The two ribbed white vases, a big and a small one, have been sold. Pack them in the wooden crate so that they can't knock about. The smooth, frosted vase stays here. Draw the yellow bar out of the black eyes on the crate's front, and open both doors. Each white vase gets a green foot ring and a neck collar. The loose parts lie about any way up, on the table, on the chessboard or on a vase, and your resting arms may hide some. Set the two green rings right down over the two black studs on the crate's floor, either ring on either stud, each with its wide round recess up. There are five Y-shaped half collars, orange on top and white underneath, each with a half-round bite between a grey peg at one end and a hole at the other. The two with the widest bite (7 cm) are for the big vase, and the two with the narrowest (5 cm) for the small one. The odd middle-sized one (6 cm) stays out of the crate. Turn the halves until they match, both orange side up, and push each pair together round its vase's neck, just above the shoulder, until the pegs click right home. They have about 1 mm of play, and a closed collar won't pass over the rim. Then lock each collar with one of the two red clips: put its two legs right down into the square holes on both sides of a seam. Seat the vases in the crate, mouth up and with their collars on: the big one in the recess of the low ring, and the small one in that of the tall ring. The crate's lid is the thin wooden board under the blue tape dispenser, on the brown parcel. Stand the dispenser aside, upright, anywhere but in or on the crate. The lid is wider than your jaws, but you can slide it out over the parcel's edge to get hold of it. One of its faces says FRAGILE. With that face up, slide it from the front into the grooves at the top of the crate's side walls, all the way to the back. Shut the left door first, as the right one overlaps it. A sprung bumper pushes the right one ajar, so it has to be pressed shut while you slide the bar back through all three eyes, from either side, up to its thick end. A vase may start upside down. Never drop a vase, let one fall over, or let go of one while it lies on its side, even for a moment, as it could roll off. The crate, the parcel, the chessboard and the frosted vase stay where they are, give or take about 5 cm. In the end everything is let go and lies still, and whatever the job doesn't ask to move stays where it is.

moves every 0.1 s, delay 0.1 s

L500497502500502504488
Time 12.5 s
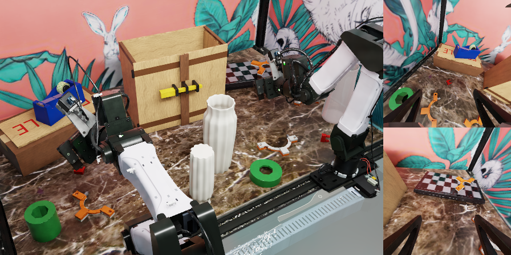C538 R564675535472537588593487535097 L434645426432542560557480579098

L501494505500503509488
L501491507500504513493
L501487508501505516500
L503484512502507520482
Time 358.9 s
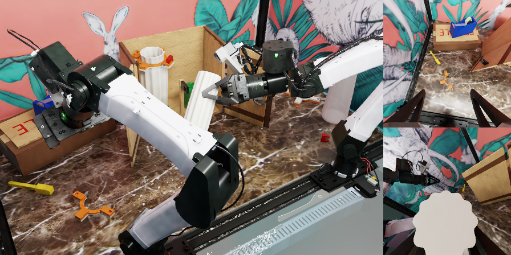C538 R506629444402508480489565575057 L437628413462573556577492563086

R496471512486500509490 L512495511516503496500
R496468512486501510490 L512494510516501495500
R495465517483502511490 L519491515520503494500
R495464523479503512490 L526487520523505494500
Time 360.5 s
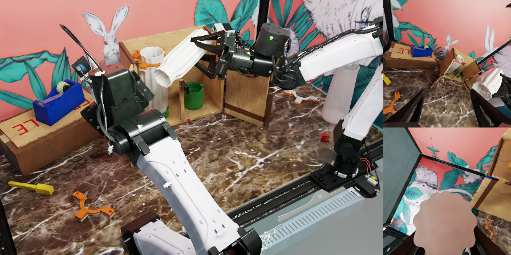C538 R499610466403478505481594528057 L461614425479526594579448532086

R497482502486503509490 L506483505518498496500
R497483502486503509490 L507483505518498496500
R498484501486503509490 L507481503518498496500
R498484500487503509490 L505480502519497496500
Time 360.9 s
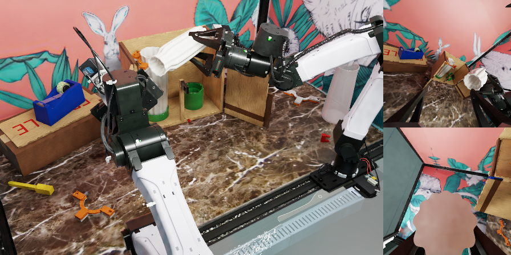C538 R498607468404474513476596515057 L468611427485512598578440519086

R498484499487503509490 L503480501519496496500
R498485499487503509490 L502481501519496495500
R496485496483505511490 L506478501522498494500
R495486494479506512490 L510475500525499493500
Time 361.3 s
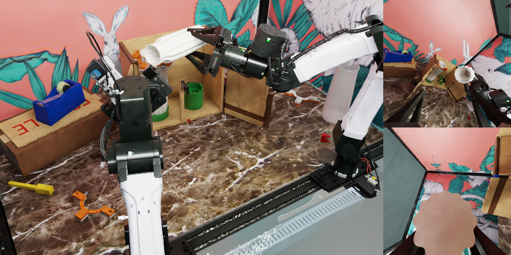C538 R496606468406471520472596506057 L472607427489500599577436508086

R494489489479505512490 L513474502525500493500
R495491489480505511490 L510475504522500492500
R497492491483505510490 L504477504519497493500
R499492493487504509490 L500481503515496495500
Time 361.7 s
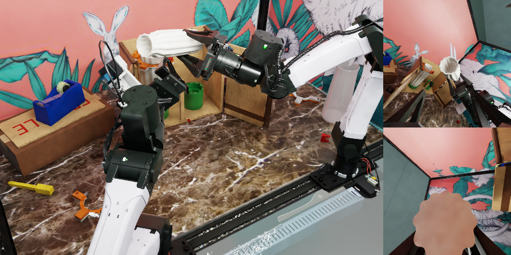C538 R493605464410469529465593490057 L480603429497481598573432489086

R500493493491502507490 L503490505510498497500
R499495492494501505490 L503497506506499498500
R498495490496500504490 L503502507503500499500
R497496488496499503490 L506505508
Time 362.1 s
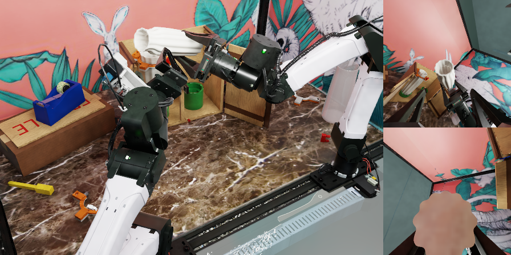C538 R493605463412468535461591484057 L480599430495471596571431483086

R497498488497499503490 L508507508501502500500
R497498487497498502490 L509508508
R497498488498498502490 L506508507
R498497491498498502490 L505507506
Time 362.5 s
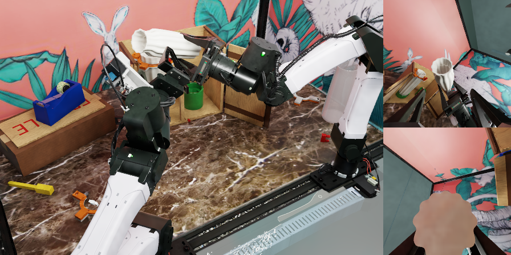C538 R492605460412468536460590482057 L482599431496470595570431481086

R499497493 L502506505
R499497494 L502507504
R499497494 L502507504
R499497493 L502507504
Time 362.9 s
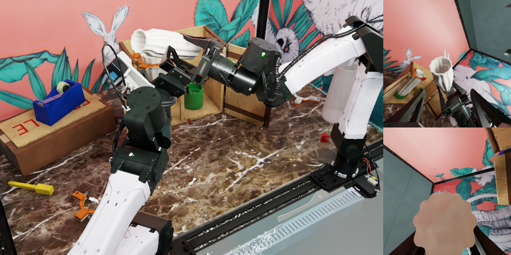C538 R492605460412468537460590481057 L483598432497470595570431480086

R499497493 L502508504
R499497493 L502508504
R499497493 L502508504
R499497493 L502508504
R499497494 L502508504
R500498497 L502508504
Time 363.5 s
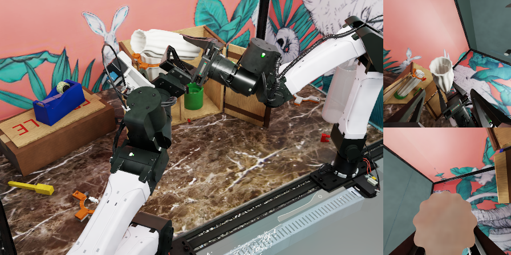C538 R491605459412468536460589481057 L483598432496469595570431481086

R500498499 L501507503
L501504502
hold
hold
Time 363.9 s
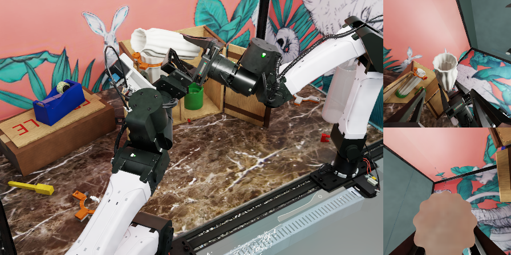C538 R491604458412467536459589480057 L483600433496471595570431481086

hold
hold
hold
L501497507501503499500
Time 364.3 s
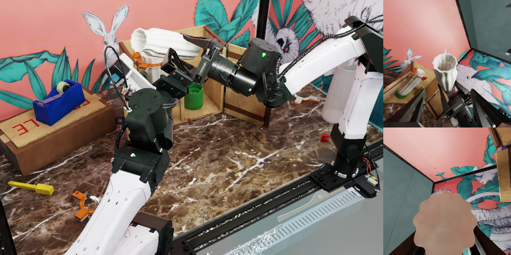C538 R491604458412467536459589480057 L483600432496470595570431481086

L503492513503506497500
L501492521503506497500
L502491524503505497500
L503482518505505497500
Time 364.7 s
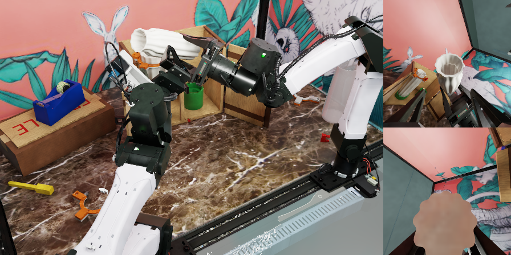C538 R491604458412467536459589480057 L482601438496472596570431483086

L503472511508505497500
L501467506509504497500
L499464505509503497500
L500470504508503497500
